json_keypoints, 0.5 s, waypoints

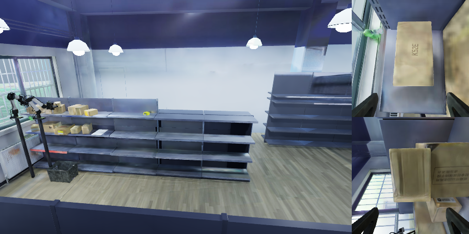R 263 -349 192, 97 24 -8, -8 -1 -100, 93. L 376 352 152, 63 1 -77, 2 -100 0, 93. Camera -2938 -3084 1066, 95 10 -30, 10 -99 0
{"right": {"points": [147.1, -378.1, 202.3, 267.9, -348.8, 248.8, 258.4, -349.5, 135.9]}, "left": {"points": [299.9, 350.8, 245.3, 376.8, 295.4, 152.5, 374.8, 408.4, 152.3]}}

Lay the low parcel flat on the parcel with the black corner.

{"right": {"points": [147.1, -377.8, 202.4, 268.0, -348.7, 249.1, 258.4, -349.5, 135.7]}, "left": {"points": [294.3, 349.2, 245.5, 370.3, 291.2, 153.2, 370.7, 405.2, 152.3]}}
